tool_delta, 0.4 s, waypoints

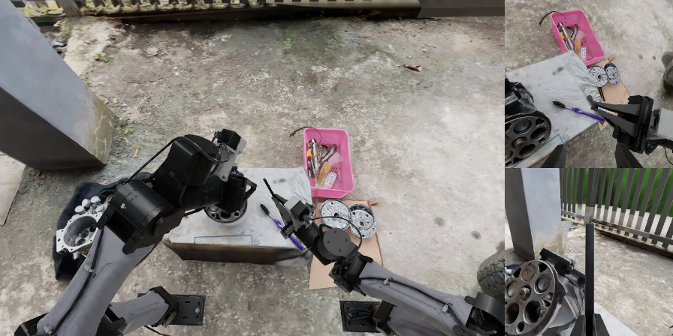R 54 625 221, -65 1 76, 75 -11 65, 7. L -27 504 214, 58 71 41, 79 -36 -49, 42. Camera 1106, -2 89 45, 100 2 0

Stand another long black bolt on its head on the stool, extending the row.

R536490493504511499493 L506517499493502502501
